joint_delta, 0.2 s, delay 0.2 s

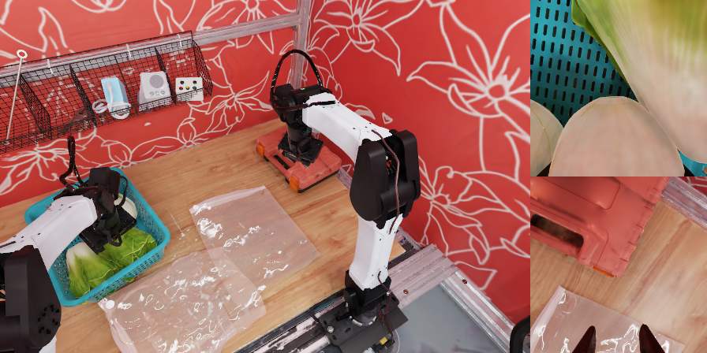R joints -2 104 96 -73 15 56, 365 -359 171, 15 -26 -95, -86 -52 0, 35. L joints -21 125 98 -49 -16 -43, 456 176 50, 32 17 -93, 43 -90 -2, 71. Camera -88 2 742, 59 -32 -75, -47 -88 1

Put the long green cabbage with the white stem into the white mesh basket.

R500500500500500500501 L499501498507499499496
